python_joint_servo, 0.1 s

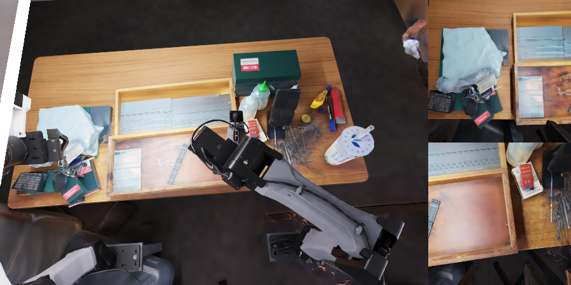R joints 51 88 89 -78 22 53, 241 -99 210, 41 -8 -91, -9 -99 5, 45. L joints 13 76 98 -83 7 11, 277 346 303, 49 0 -87, 1 -100 0, 92. Camera 55 -40 857, 33 -1 -94, -6 -100 -1
right.servo_j([0.891, 1.542, 1.551, -1.354, 0.389, 0.930])
right.gripper.move(0.045)
left.servo_j([0.219, 1.322, 1.716, -1.450, 0.116, 0.185])
left.gripper.move(0.092)

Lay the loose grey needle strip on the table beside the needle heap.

right.servo_j([1.066, 1.819, 1.763, -1.398, 0.503, 1.337])
right.gripper.move(0.044)
